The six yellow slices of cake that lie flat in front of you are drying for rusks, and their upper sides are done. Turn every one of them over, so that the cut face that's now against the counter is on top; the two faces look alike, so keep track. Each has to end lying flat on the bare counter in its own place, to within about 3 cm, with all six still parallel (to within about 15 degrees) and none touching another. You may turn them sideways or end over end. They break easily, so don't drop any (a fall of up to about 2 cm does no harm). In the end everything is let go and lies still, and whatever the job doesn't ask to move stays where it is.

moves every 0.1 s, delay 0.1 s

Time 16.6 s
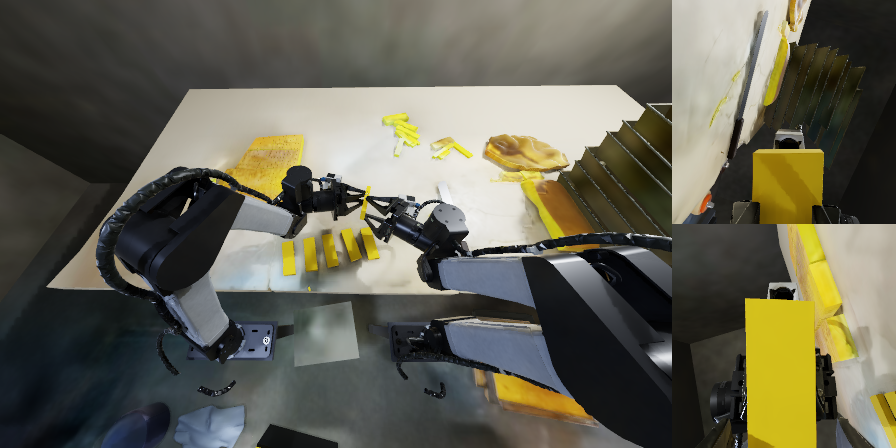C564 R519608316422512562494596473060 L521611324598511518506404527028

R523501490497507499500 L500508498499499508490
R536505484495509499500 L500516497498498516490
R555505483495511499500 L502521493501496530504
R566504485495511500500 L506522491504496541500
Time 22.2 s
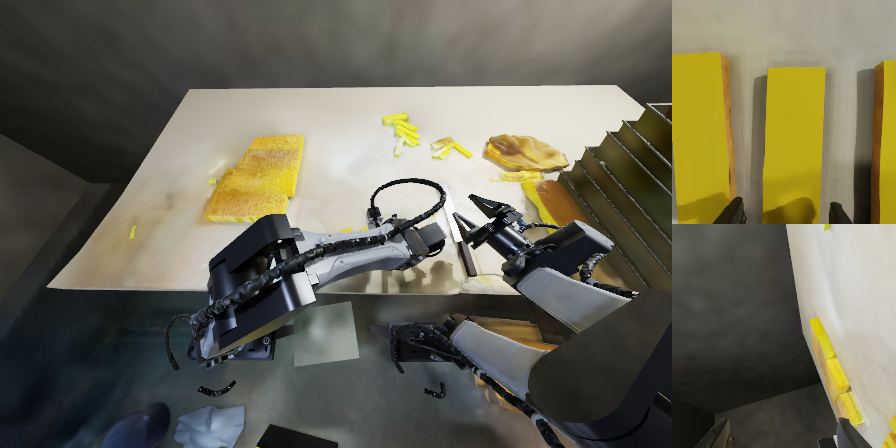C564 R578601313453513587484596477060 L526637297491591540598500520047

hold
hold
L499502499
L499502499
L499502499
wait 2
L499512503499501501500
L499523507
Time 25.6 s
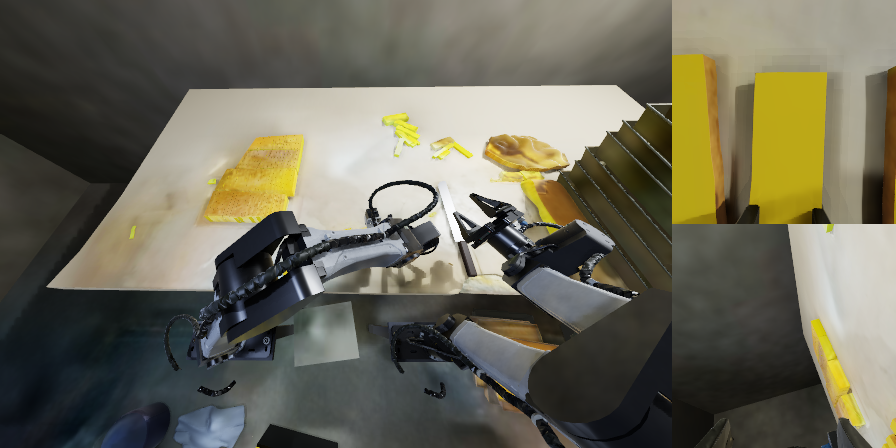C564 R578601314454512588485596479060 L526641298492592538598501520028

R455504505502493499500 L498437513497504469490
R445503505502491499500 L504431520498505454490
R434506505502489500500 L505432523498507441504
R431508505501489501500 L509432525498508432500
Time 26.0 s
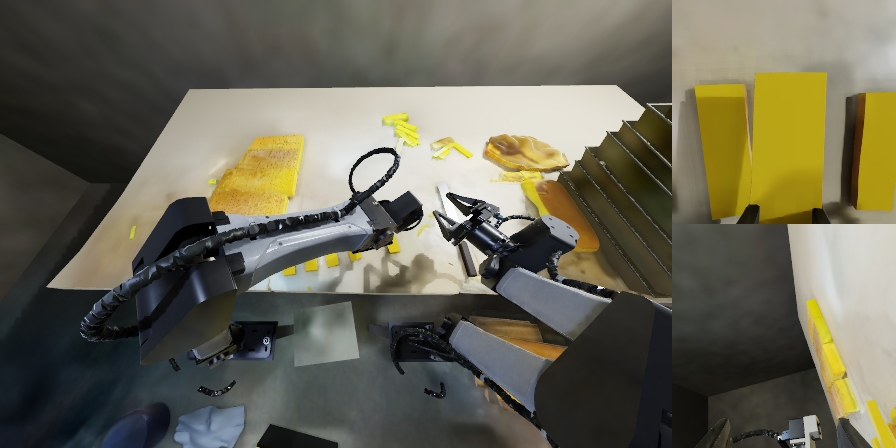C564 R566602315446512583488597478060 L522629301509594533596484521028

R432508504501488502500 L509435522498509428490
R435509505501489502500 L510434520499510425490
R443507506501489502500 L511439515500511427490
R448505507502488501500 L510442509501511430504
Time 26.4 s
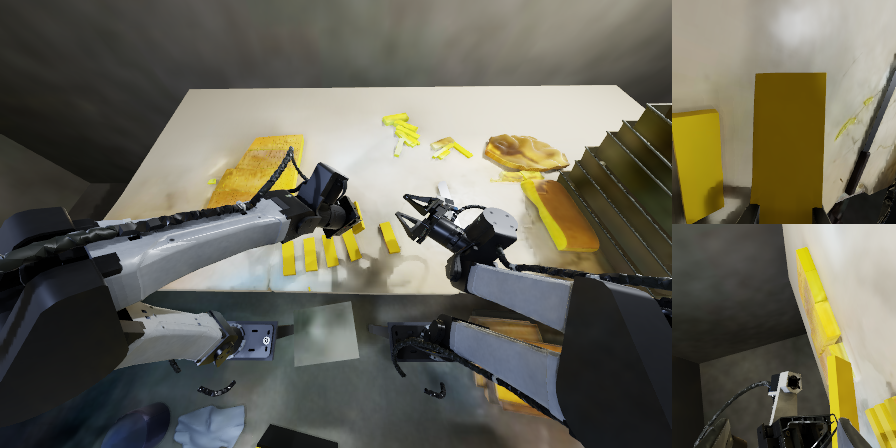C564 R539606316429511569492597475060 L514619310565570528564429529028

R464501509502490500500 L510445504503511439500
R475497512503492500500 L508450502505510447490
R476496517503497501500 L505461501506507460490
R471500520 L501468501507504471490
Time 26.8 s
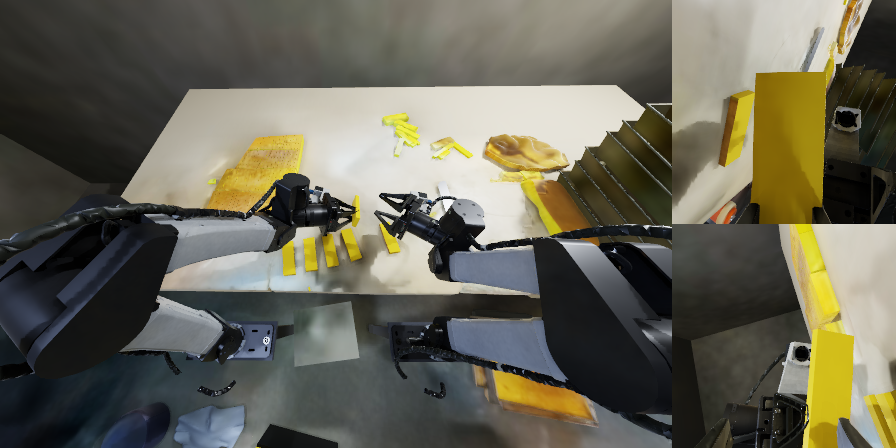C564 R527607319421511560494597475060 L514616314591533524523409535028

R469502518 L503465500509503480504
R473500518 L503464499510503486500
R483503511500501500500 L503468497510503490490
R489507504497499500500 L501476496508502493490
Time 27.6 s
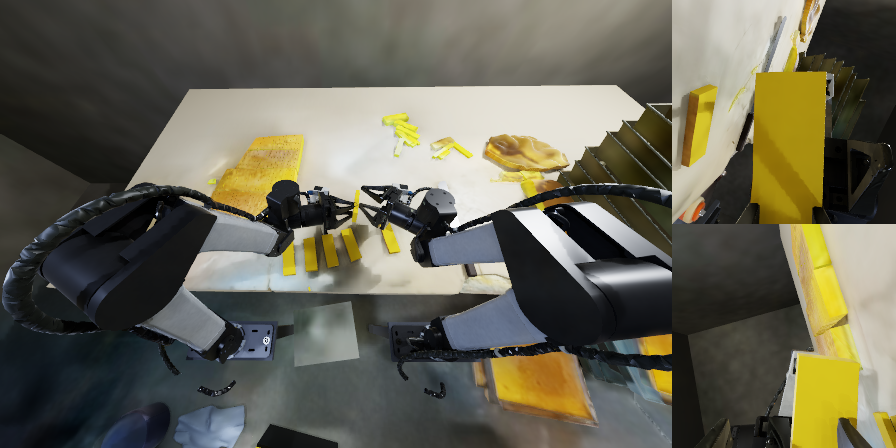C564 R516609325419510558495597475060 L514612315596516525507406533028

R495506497 L502485496505502496490
R495506497497499500500 L502487497504502497504
R495505497 L501489498504501498500
R496505497 L502491499503501498490
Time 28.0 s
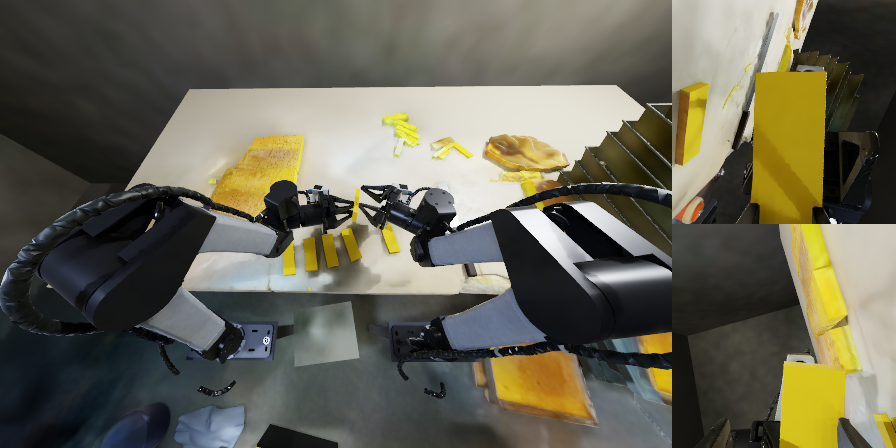C564 R516609325419511558495597475060 L514611315596513525505405531028

R497504497 L501493500503501499490
R501502499 L500502502
R502500500 L500509503497498502504
R502499500 L500509504497498502500
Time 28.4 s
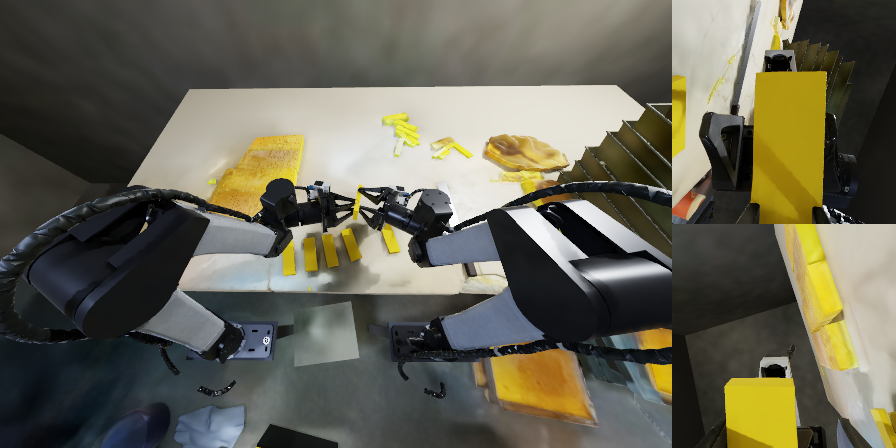C564 R514610325418512556495596473060 L514606314597508522503403525028

R502499500 L500509504497498502490
R502499500 L500508504497498502490
R502499500 L500508504497498502504
L500507503498498502500
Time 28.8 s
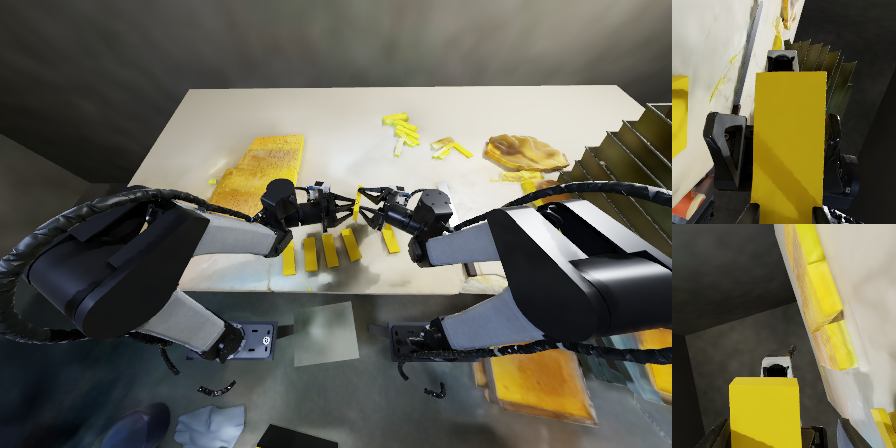C564 R514610325418512556495596473060 L514606314597509522503404526028

L500505503499499501490
L500504502
L500502501500500500504
hold
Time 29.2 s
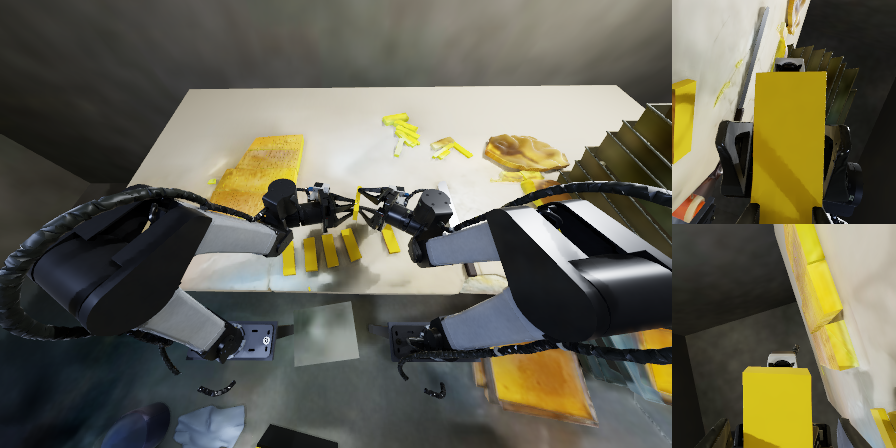C564 R514611324418512556495596472060 L514608315597511524504404528028

L500499500501500500490
hold
R501499500501500500461 L500499500501500500504
R500499500501500500461
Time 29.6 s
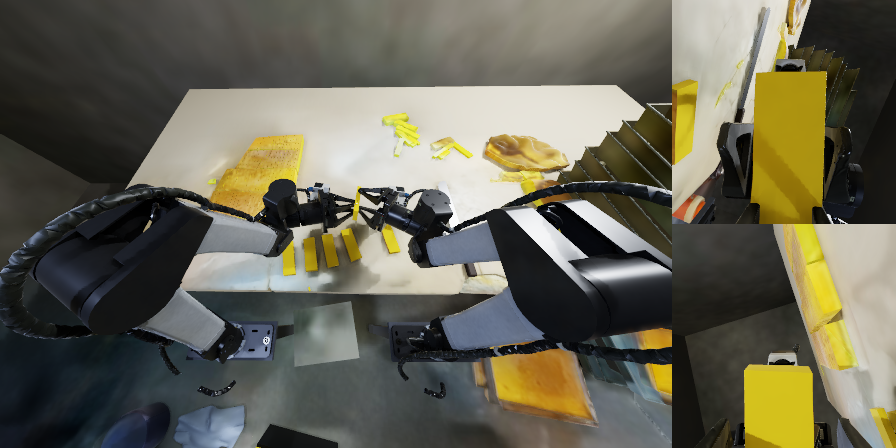C564 R515611324418512556495596472052 L514608315597511524504404528028

R500498500501500500479 L500499500500500500490
R500499500501500500494 L500498500
R500499500501500500494 L500497500
R500499500500500500494 L500498500501500500504
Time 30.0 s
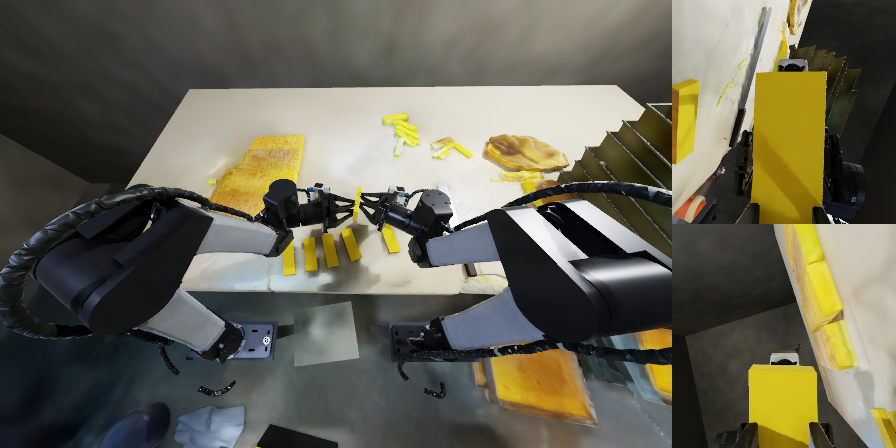C564 R515611324418512556495596472028 L514609315597512523505404529028

R500499500501500500504 L500497500501500499533
L500497499501500499532
L483494498502498499520
L466493497503496500500
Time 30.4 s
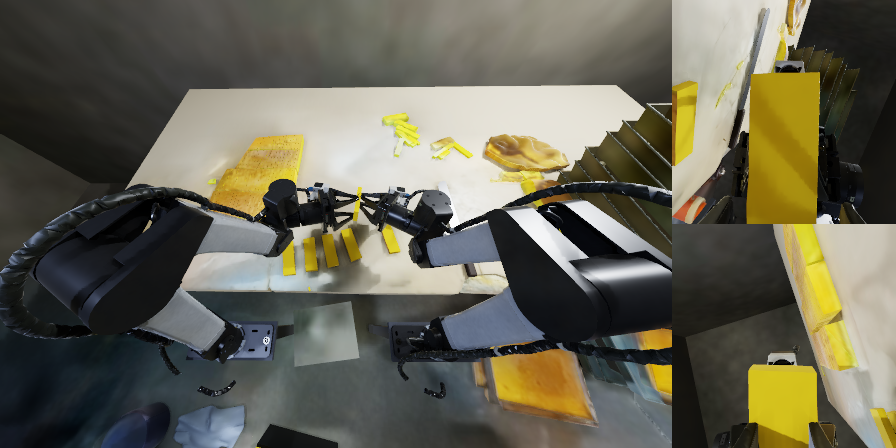C564 R515611324418512557495596472028 L514608315596511524504404528058

R501507496499497493500 L445496503502492500500
R502516491497495486500 L432499511503490500500
R506522484499490472500 L444505511500491500500
R510526481501487461500 L461510504497495501500
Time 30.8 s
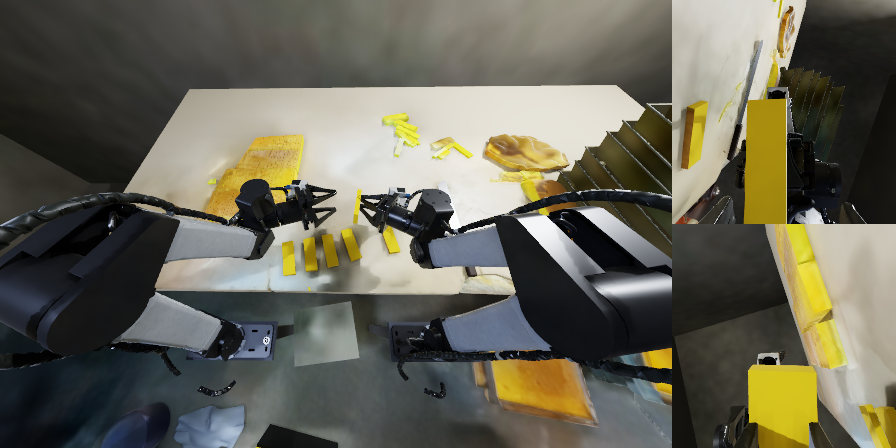C564 R515612323418519555503596472028 L497606319593510536500403525058

R514530477504482448500 L482507496497499500500
R517538470503479439500 L493504492498502500500
R521549466502478432500 L496504491498502500500
R523553463502477427500 L496503492
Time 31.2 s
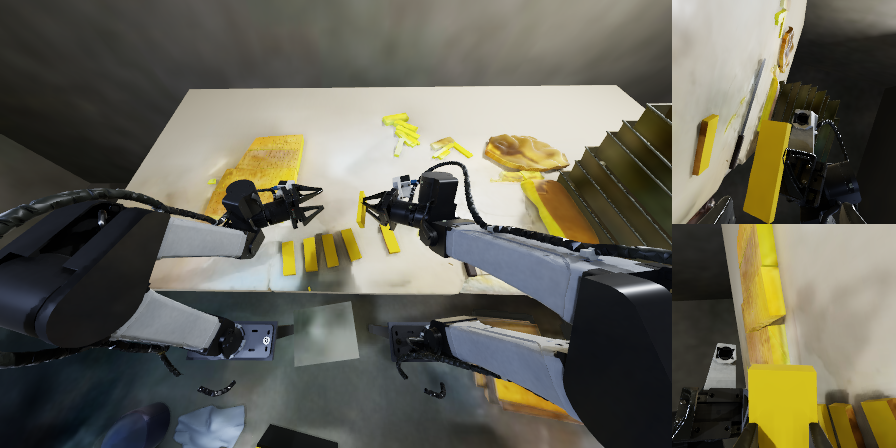C564 R518614321427547549547587486028 L491608321591510540500404526058

R525554464502477427500 L496503493
R529553469503479429500 L496503493
R529550475504482438500 L497502495
R527547481504485446500 L499501496
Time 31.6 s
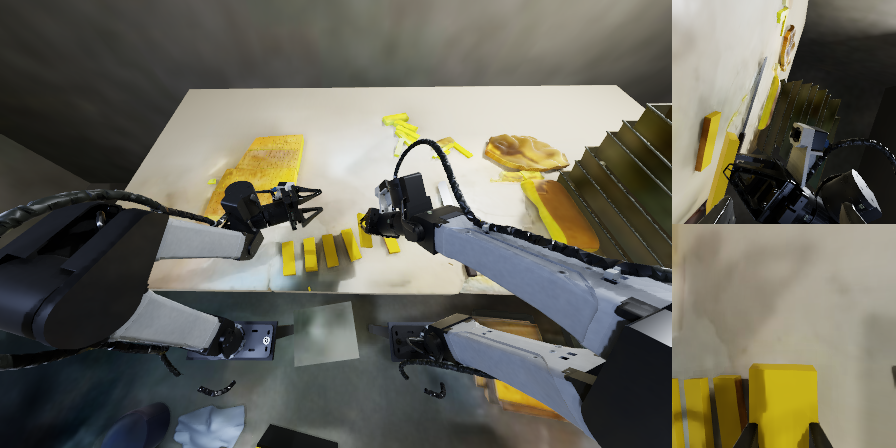C564 R520626312456580540588547505028 L490608320591511539500404527058

R523541489503490460500 L500501498
R519537492501494471500 L500502499
R513524500502499484500
R504513507504501493500
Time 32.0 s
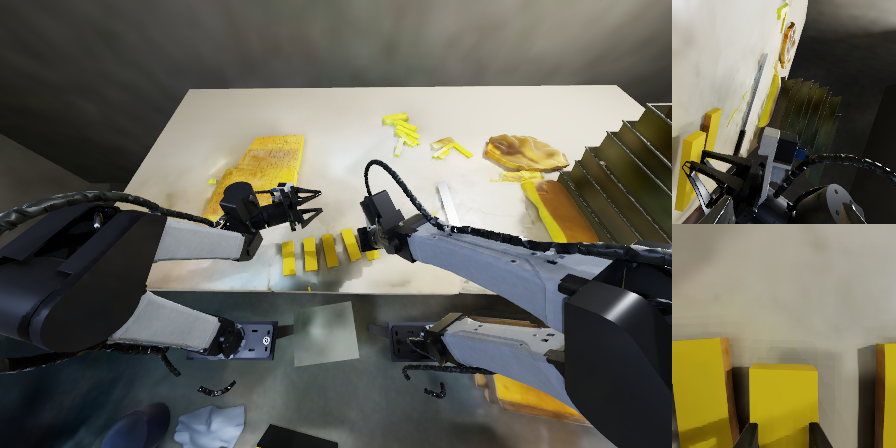C564 R524639306487591539598505521028 L490608319592511538500404527058

R501506507503502497500
R501505504502501497500
R502506500499501497500
R502507498498501497500
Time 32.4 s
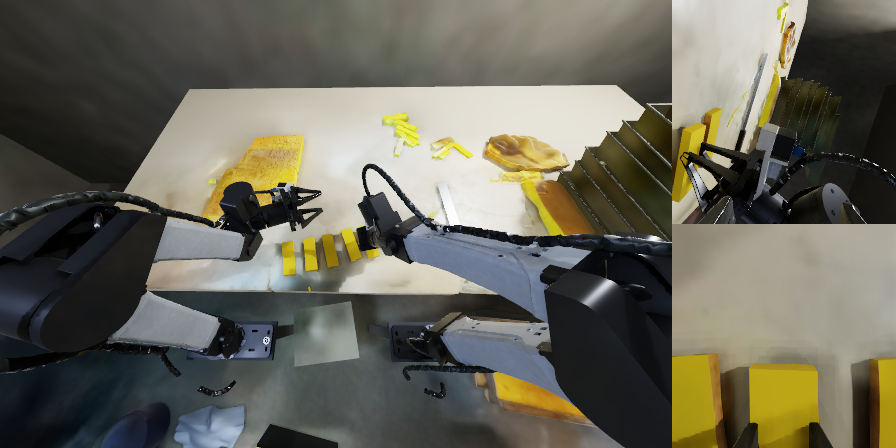C564 R524640309489589543598502520028 L490608319592511538500404527058

R503508496498501497500
R503507496498501497500
R502506497498500497500
R502504497
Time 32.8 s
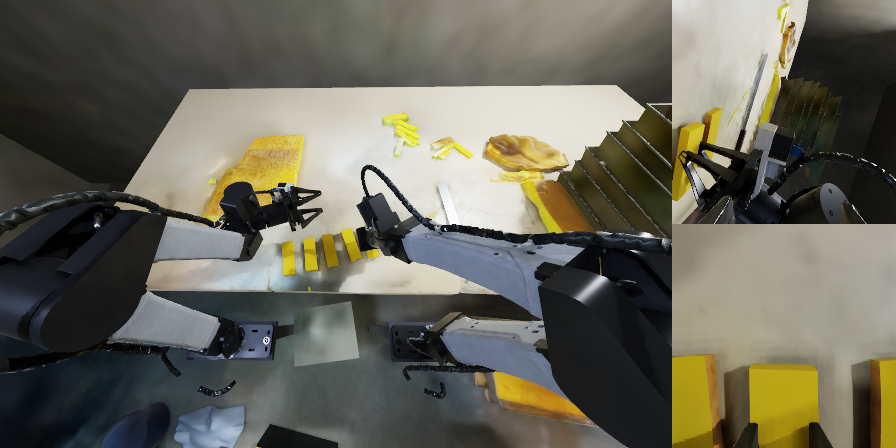C564 R525641309490590543598501521028 L490608319592511538500404527058

R502503498
hold
hold
R501504498
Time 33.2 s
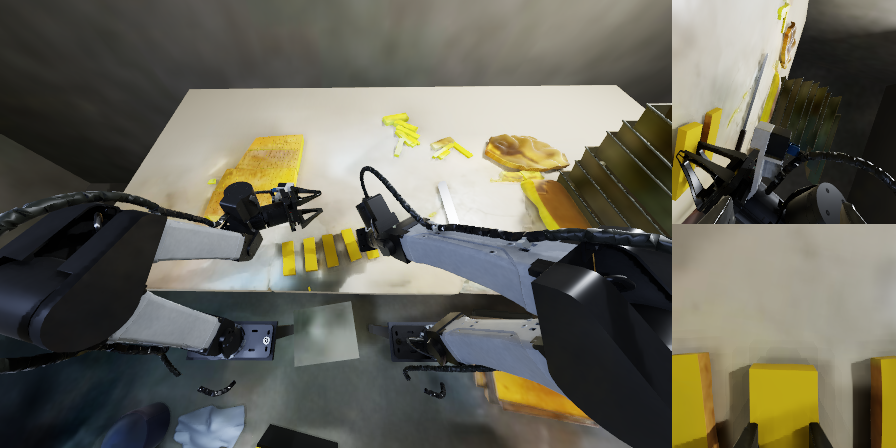C564 R525642308492590542598500520028 L490608319592511538500404527058

R502508498
R502507498
R501505499
R502503500500501500514
R502502500499501500511
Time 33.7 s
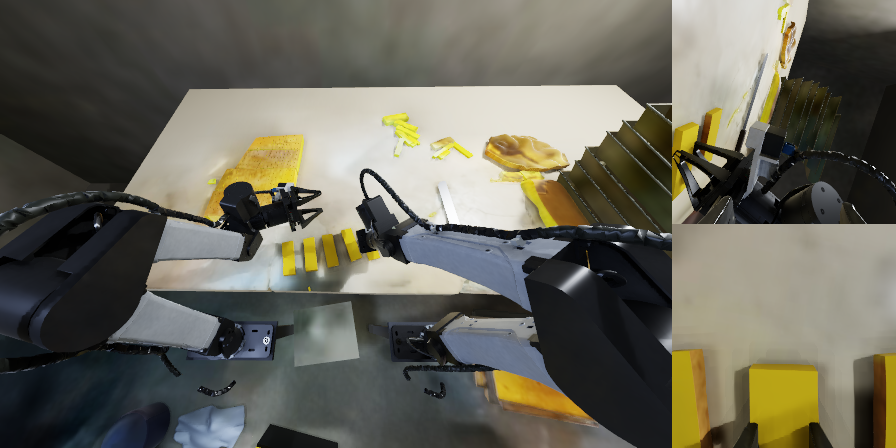C564 R525643308492590542598499520030 L490608319592511538500404527059

R502499500499501500515
R502495500499501501507
R504487496497501500505
R506478492495501499500
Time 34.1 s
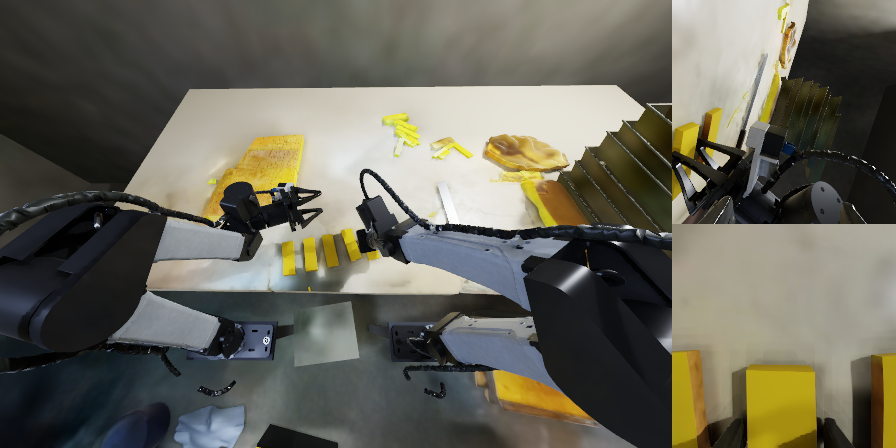C564 R526643308493590542598499520046 L490608319592511538500404527059

R500466489497501500500
R493457489500502502500
R484468481501500502500
R477482472500498501500
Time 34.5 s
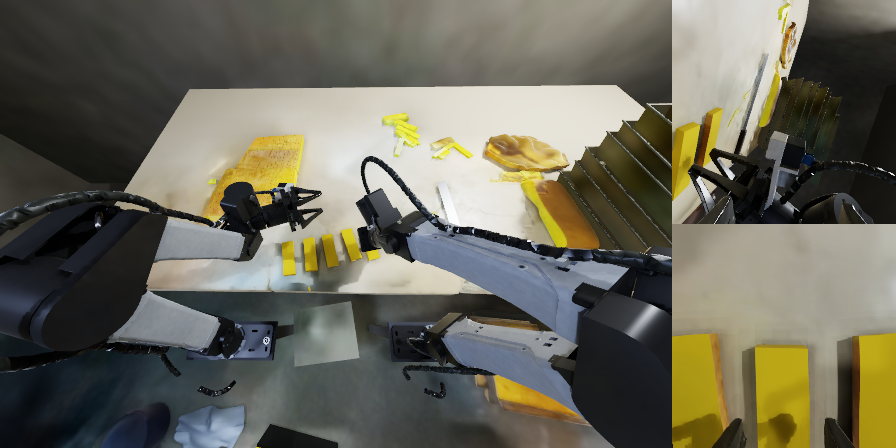C564 R526636306494591540598498520046 L490608319592511538500404528059

R473502471500496501500
R473513476501496502500
R482515486501497501500
R488512496502498501500
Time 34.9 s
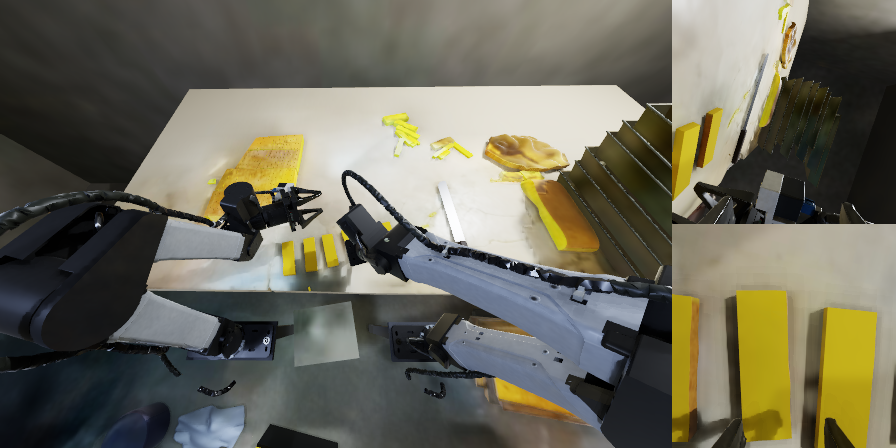C564 R516635296490592539596499528046 L490608319592511538500404528059

R493505504503500502500
R496501504503500502500
R497499503
R498499502
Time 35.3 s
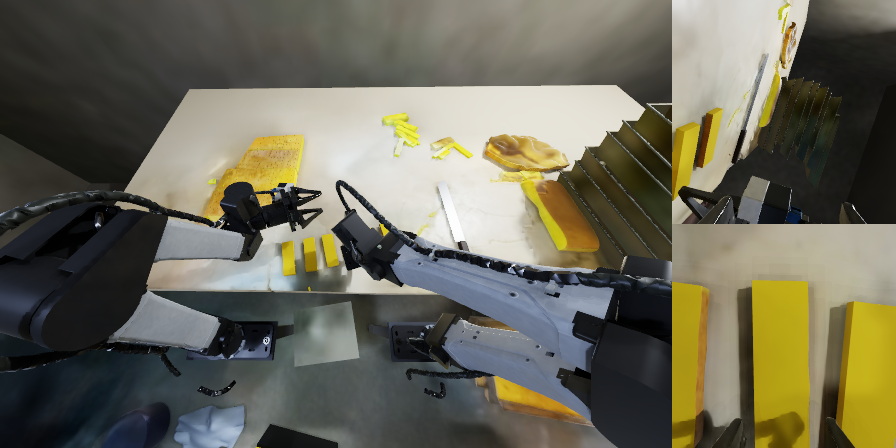C564 R514638295489591540596499529046 L490608319592511538500404528059

hold
hold
hold
hold
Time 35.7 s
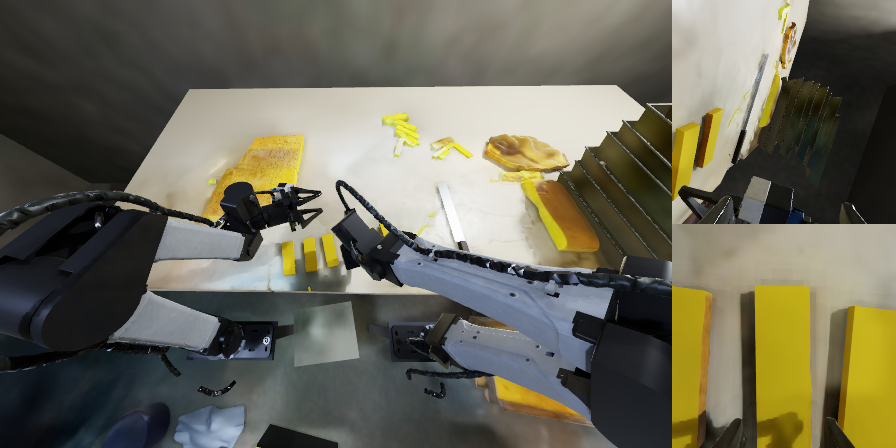C564 R514637296488591541596499529046 L490608319592511538500404528059

hold
R498506506
R495512512501499501500
R495516512
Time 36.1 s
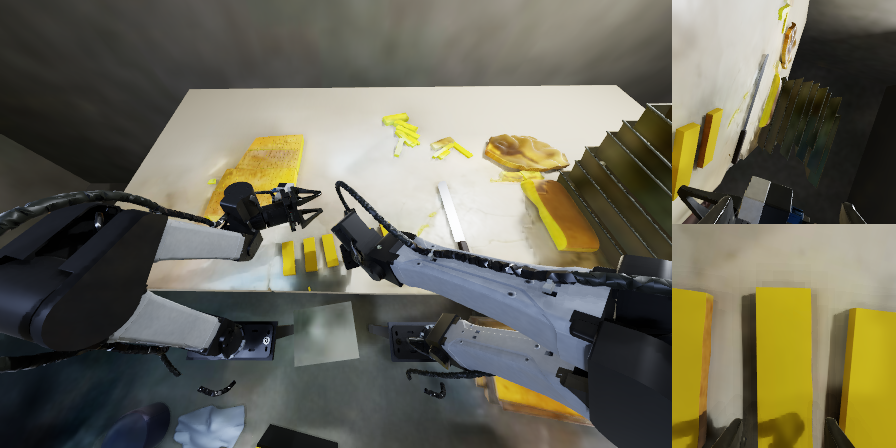C564 R513638296488590541596499529046 L490608319592511538500404528059

R496515510
R498509507
R499505506501500501500
R500502505
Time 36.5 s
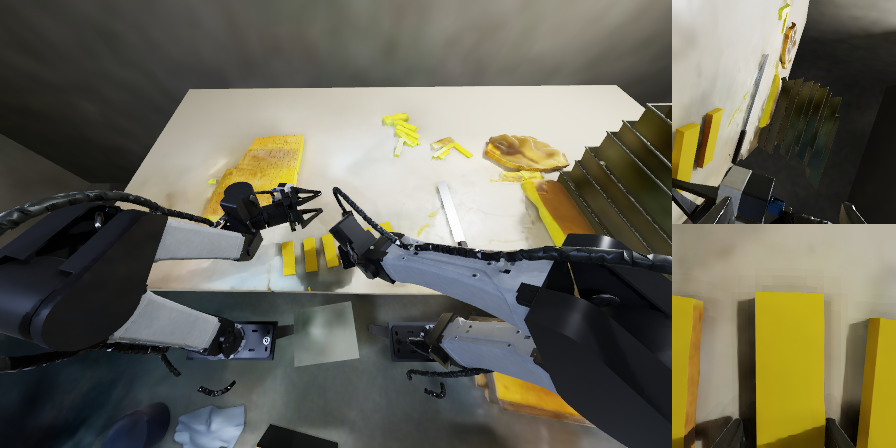C564 R512643298488590541595499530046 L490608319592511538500404528059

R501501504
R501501503
R502501503
R502501502
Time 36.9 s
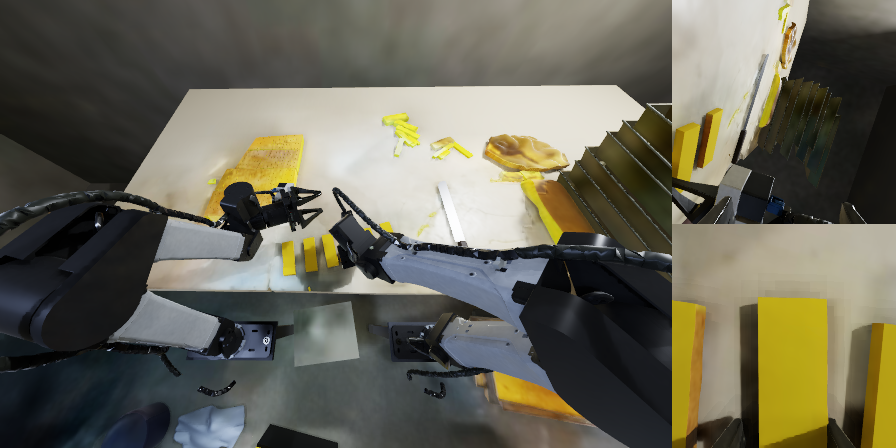C564 R512643298487590542595500530046 L490608319592511538500404528059

R502500502
hold
hold
hold
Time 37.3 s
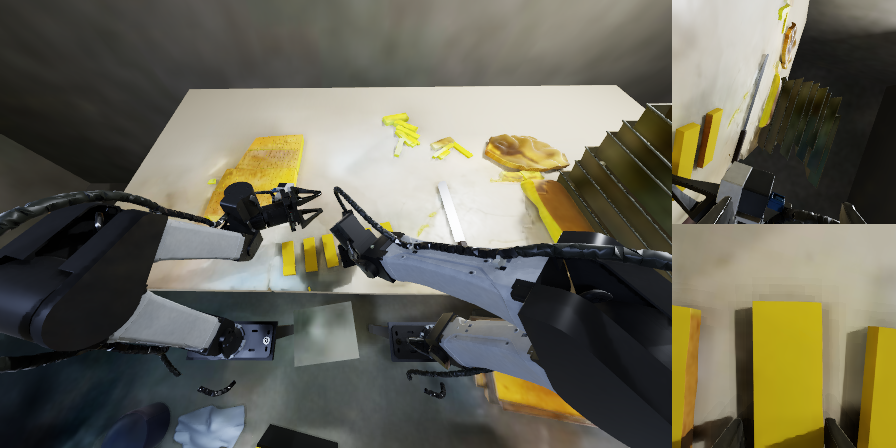C564 R512643299487590542596500529046 L490608319592511538500404528059

hold
R500500500499500500475
R500500500499500500475
R500500499499500500486
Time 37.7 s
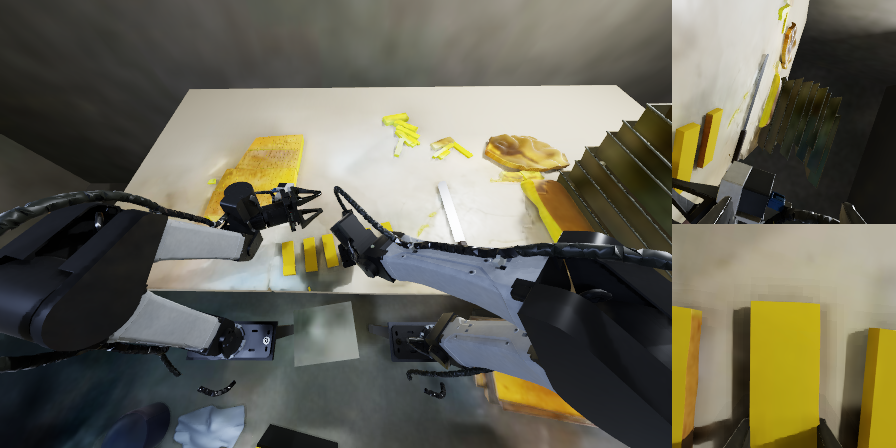C564 R512643299487590542595500530032 L490609319592511538500404528059

R500500499499500500494
R500500499499500500494
R500500499500500500494
R503486496498500498504
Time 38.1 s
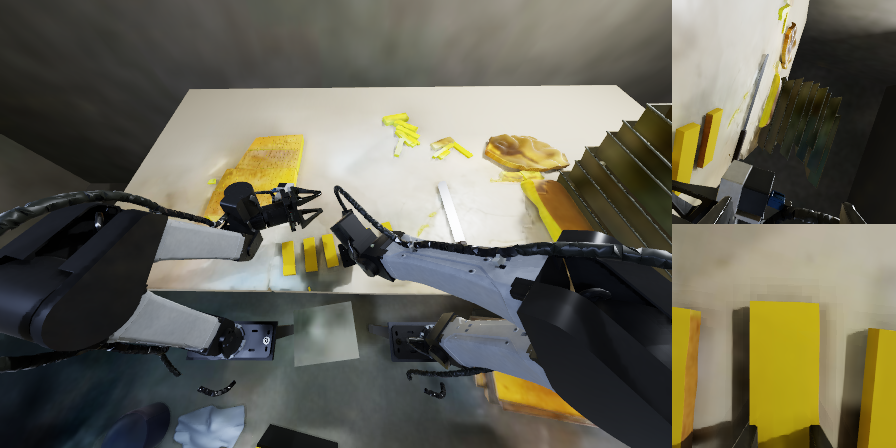C564 R512643299487590541595500530028 L490609319592511538500404528059

R505473493496500497500
R499458497495501505500
R491447503495502514500
R485445511493507530500
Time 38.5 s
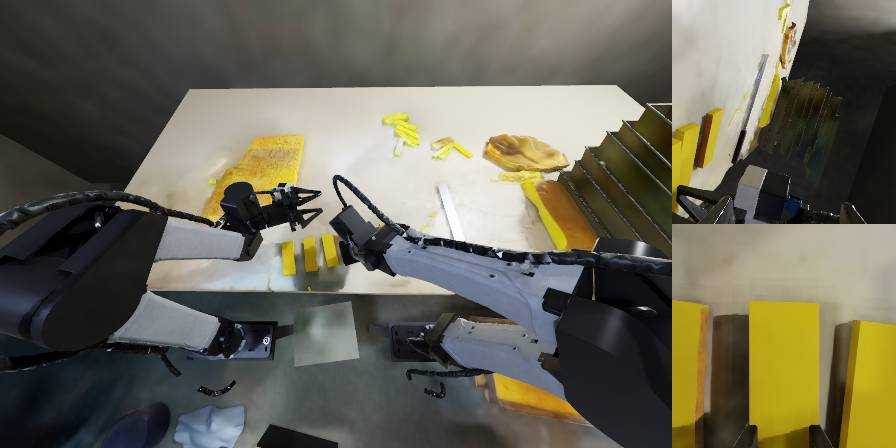C564 R513636298488592537596501529028 L490609319592511538500404528059

R480446514490511542500
R478447519489514555500
R472443525490515565500
R470443527491516571500
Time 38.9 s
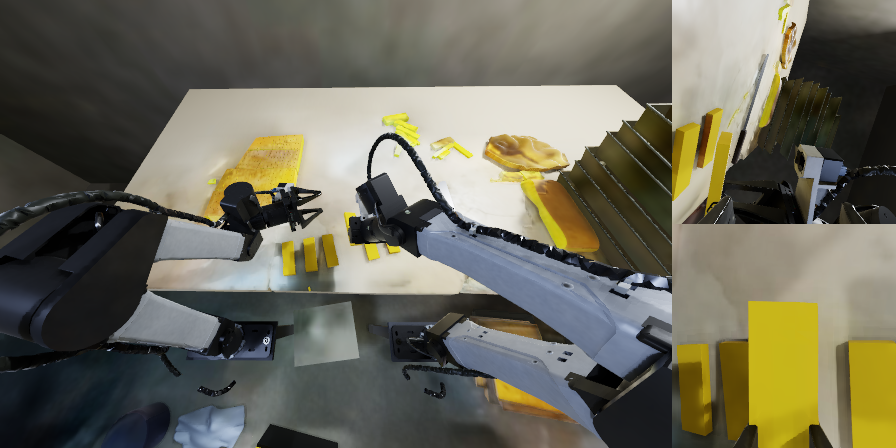C564 R512623305461586533592538511028 L490609319592511538500404528059

R471446524490515573500
R475450518491513571500
R478448516493511568500
R482454512496509558500 L511502502499502500500
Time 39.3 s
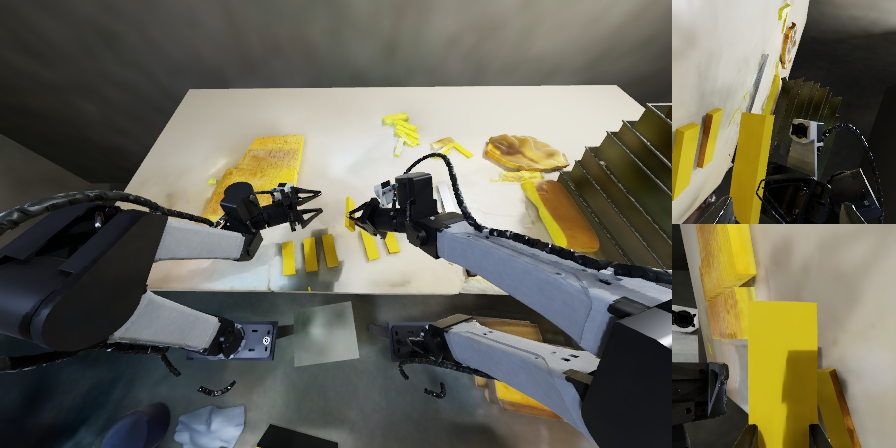C564 R509617312425554538551584481028 L490609319592511538500404528059

R486457509498508551500 L522504505499504500500
R490463507502507539500 L533505512499502500500
R494470506504506528500 L540501517499500499500
R496469504508503519500 L537497517
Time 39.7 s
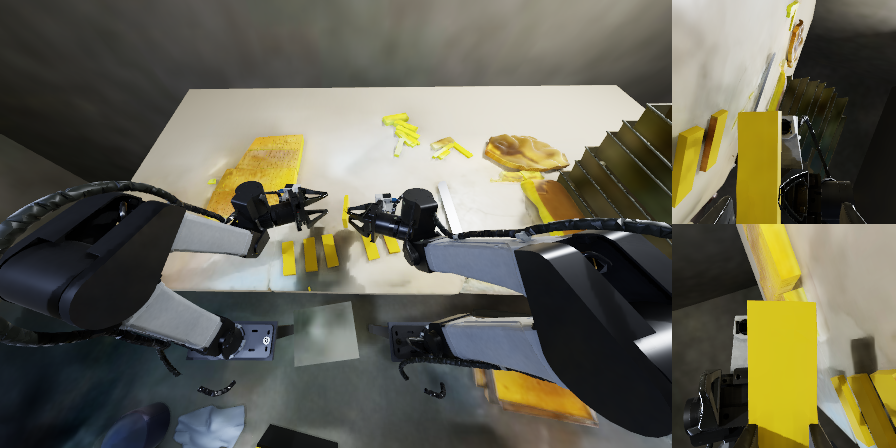C564 R506616315415528544512593465028 L496612321592513536502405530059

R496467503511501512500 L532495516501498498500
R497471501511499508500 L522491510503500498500
R498480498508499505500 L515489504504502498500
R498485497506499504500 L509488501504502498500
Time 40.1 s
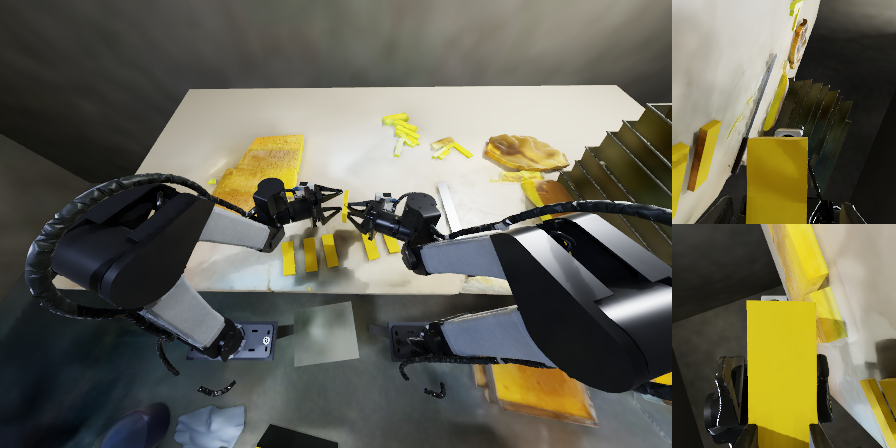C564 R505611316414517548501595468028 L504614324592514536502405532059

R498487496506498503500 L507489501504502498500
R498488497506498503500 L507489501504502498500
R498489498505498502500 L507489501504502498500
R499493499503499501500 L507489501504502498500
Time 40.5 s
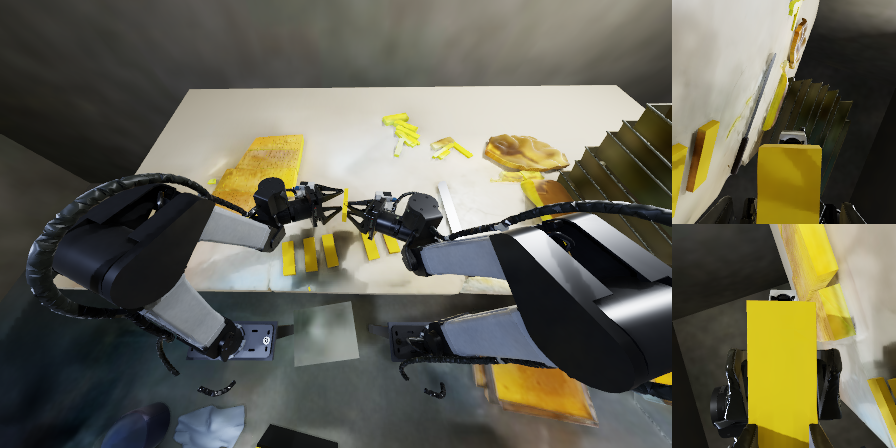C564 R505609316413514547499596471028 L504613324592514536502405531059

R499496499 L507489501504502498500
R500498499 L506491500503502498500
R500498499 L504494499
L502498499
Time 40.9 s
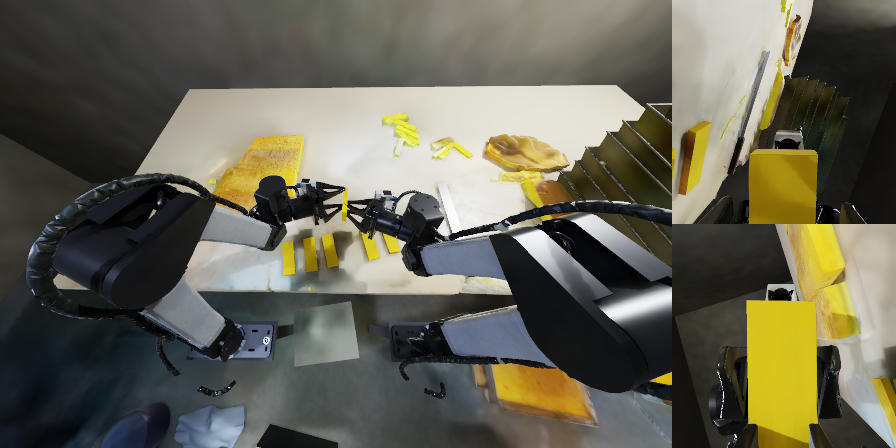C564 R505608316413513547499596472028 L506611325593512535501404528059

hold
hold
hold
hold
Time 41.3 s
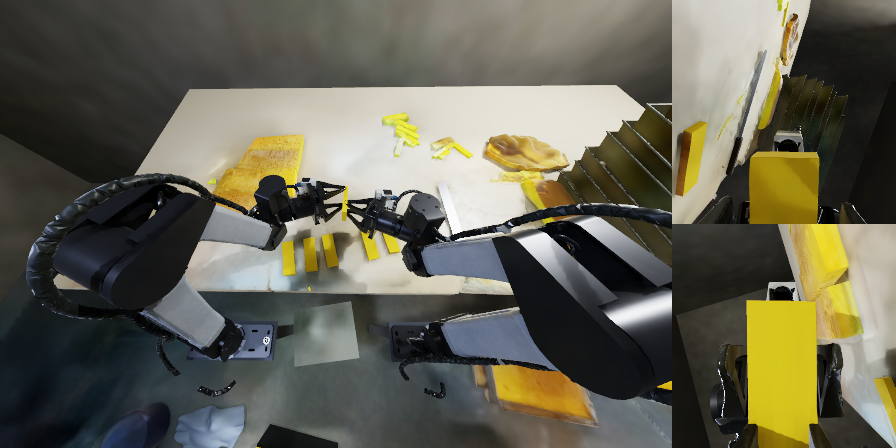C564 R505607316413512547498596473028 L506610325593511535501404528059

R500502500
hold
hold
hold
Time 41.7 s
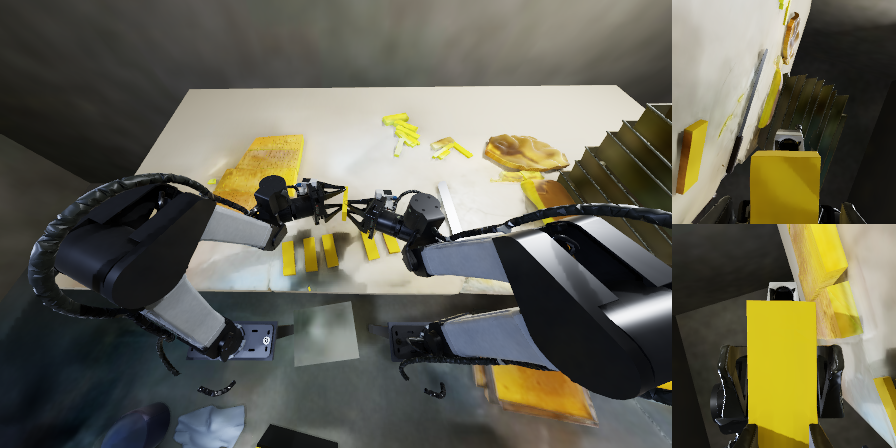C564 R505608316413512547499596473028 L506611324593511534501404528059

hold
hold
hold
L500500500500500500462
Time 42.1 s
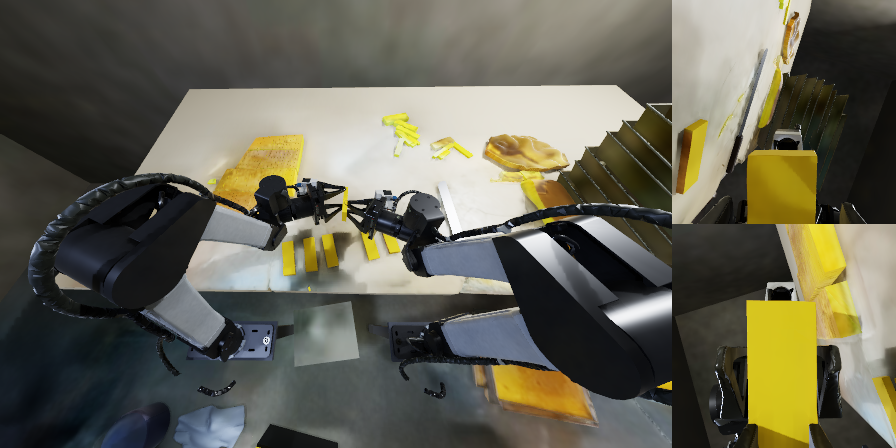C564 R505608316413513547499596472028 L506611324593511534501404528059

L500500500500500500462
L500500500500500500478
L500499500501500500493
L500499500501500500493
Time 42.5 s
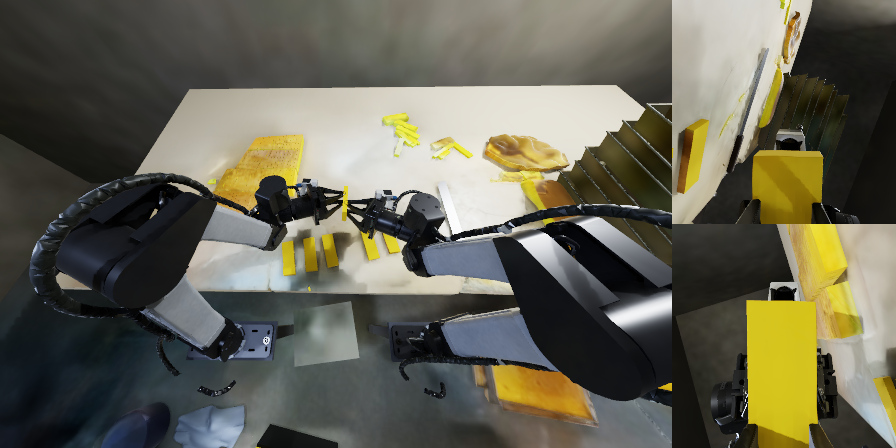C564 R505608316413512547499596472028 L506611324593511534501404529028

L500499500501500500493
R500501500500500500533
R500501500500500500533
R511501496500501500521
R522501491499502499500
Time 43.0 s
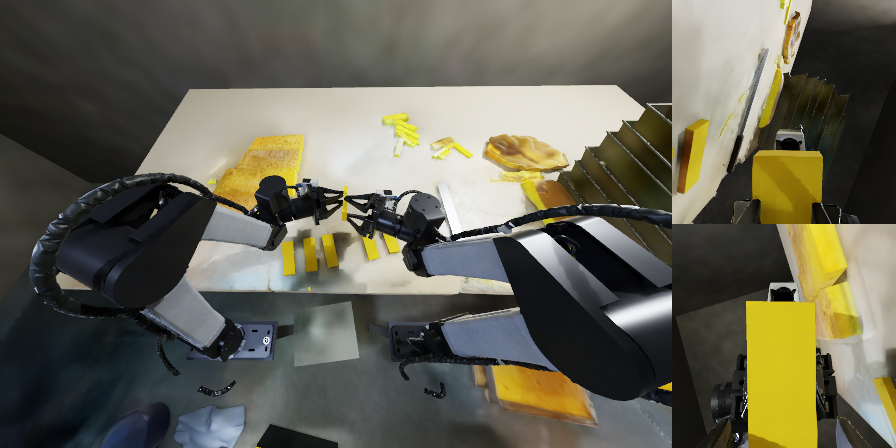C564 R505608316413512547498596472059 L506611324593511534501404528028

R545499492499505499500 L498508497499499508490
R560496495499507499500 L497516495497499516490
R566495502499508499500 L495522489497498530504
R561496504498506500500 L493522485499498541500
